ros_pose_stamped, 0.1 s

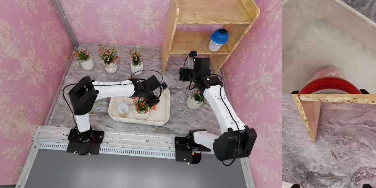R 343 -236 238, 75 13 -64, 17 -99 0, 66. L 232 -73 91, 25 -41 -88, -84 -54 1, 64. Camera -193 -15 902, 49 2 -87, 7 -100 1
right_pose: {position: {x: 0.3433, y: -0.2359, z: 0.2381}, orientation: {x: -0.904, y: -0.077, z: -0.420, w: 0.036}}
right_gripper: {position: 0.0661}
left_pose: {position: {x: 0.2323, y: -0.0731, z: 0.0912}, orientation: {x: 0.850, y: -0.467, z: 0.214, w: 0.122}}
left_gripper: {position: 0.0636}

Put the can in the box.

right_pose: {position: {x: 0.3432, y: -0.2359, z: 0.2380}, orientation: {x: -0.903, y: -0.077, z: -0.420, w: 0.036}}
right_gripper: {position: 0.0666}
left_pose: {position: {x: 0.2405, y: -0.0847, z: 0.1007}, orientation: {x: 0.838, y: -0.465, z: 0.249, w: 0.142}}
left_gripper: {position: 0.0228}
